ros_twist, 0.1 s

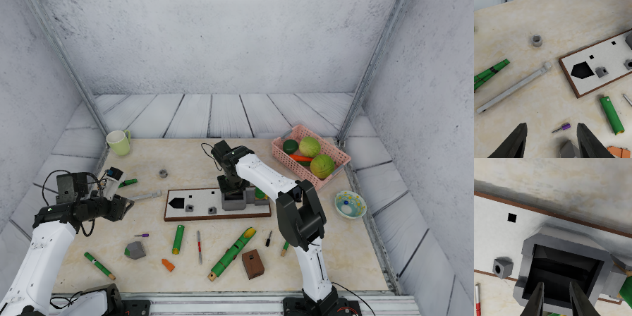R 377 -49 104, 21 7 -98, 29 -96 0, 26. L 285 299 190, 62 -25 -74, -37 -93 0, 53. Camera -127 -64 881, 65 0 -76, -1 -100 0

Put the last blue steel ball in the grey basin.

right_twist: {linear: {x: -0.067, y: 0.010, z: 0.157}, angular: {x: 0.13, y: -0.58, z: -0.19}}
right_gripper: {position: 0.025}
left_twist: {linear: {x: 0.000, y: 0.000, z: 0.000}, angular: {x: 0.00, y: 0.00, z: 0.00}}
left_gripper: {position: 0.052}
